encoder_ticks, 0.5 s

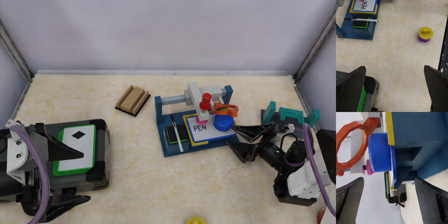R joints -9 121 29 87 -45 87, 395 -222 90, 80 59 -8, -8 -2 -100, 73. L joints -1 48 56 -51 63 43, 189 166 281, 32 -89 -32, -95 -32 -3, 87. Camera 8 5 719, 61 -2 -79, -1 -100 2
1946,3424,2379,3033,1533,3039,73,2041,2590,2682,1464,2764,2536,87

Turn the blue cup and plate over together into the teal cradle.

1952,3416,2383,3042,1540,3036,74,2041,2590,2682,1464,2764,2536,87
